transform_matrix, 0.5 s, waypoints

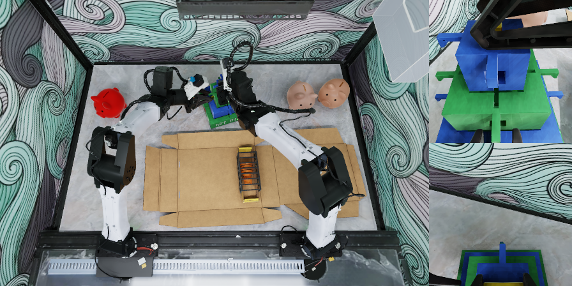R 532 -26 182, 83 27 -48, 31 -95 -1, 30. L 512 37 114, 29 -87 -40, -95 -32 -1, 21. Camera 39 10 893, 35 0 -94, 0 -100 0
right matrix: 0.458 0.308 0.834 0.532 0.141 -0.951 0.273 -0.026 0.877 -0.008 -0.480 0.182; gripper: 0.030
left matrix: 0.120 -0.948 0.295 0.512 -0.384 -0.318 -0.867 0.037 0.916 -0.009 -0.402 0.114; gripper: 0.021

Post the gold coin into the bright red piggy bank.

right gripper: 0.000
left matrix: 0.141 -0.947 0.289 0.514 -0.389 -0.321 -0.864 0.037 0.910 0.010 -0.413 0.101; gripper: 0.020
